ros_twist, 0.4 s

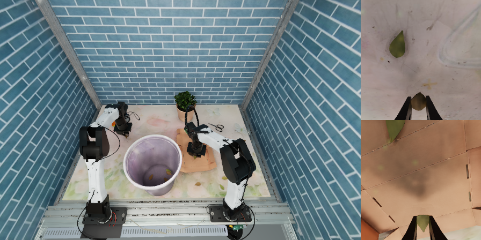R 294 -153 46, -1 -1 -100, -25 -97 1, 15. L 450 289 43, 1 0 -100, 2 -100 0, 17. Camera -125 -45 883, 64 -2 -77, -1 -100 2

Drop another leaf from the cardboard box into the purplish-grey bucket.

right_twist: {linear: {x: -0.012, y: 0.023, z: 0.175}, angular: {x: 0.16, y: -0.24, z: 0.30}}
right_gripper: {position: 0.000}
left_twist: {linear: {x: -0.099, y: -0.059, z: 0.181}, angular: {x: -0.06, y: -0.34, z: -0.20}}
left_gripper: {position: 0.000}
